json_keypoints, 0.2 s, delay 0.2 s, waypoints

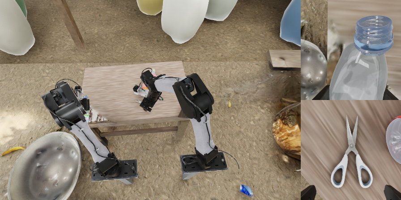R 354 22 545, 13 20 -97, 84 -55 -1, 92. L 370 419 515, 24 1 -97, 7 -100 0, 64. Camera -135 32 1394, 52 -2 -86, -8 -100 -2
{"right": {"points": [338.7, -2.8, 661.9, 307.2, 52.3, 545.7, 400.8, -9.1, 545.1]}, "left": {"points": [341.7, 417.5, 631.4, 373.3, 377.5, 515.0, 367.6, 460.9, 514.8]}}

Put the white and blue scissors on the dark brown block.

{"right": {"points": [337.5, -2.6, 629.8, 307.7, 53.2, 513.4, 400.2, -10.0, 513.4]}, "left": {"points": [341.9, 417.1, 632.3, 372.5, 379.4, 515.7, 367.1, 458.1, 515.6]}}
